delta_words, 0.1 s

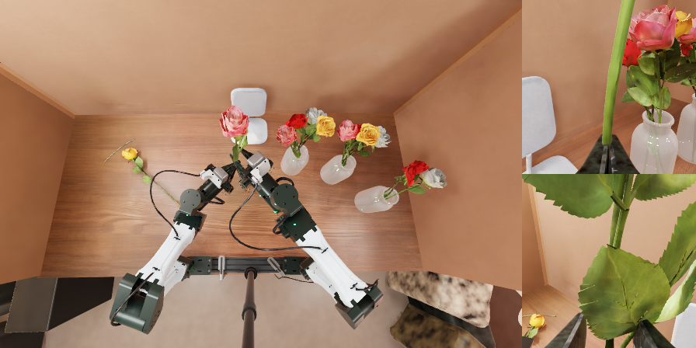R -39 572 197, -67 -5 74, 74 1 67, 30. L -47 691 206, 71 -7 71, 71 1 -71, 4. Camera 998, 4 97 24, 100 -4 0

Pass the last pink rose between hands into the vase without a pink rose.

R left 2 down 2 away 4 tipleft 1 L right 0 close 4
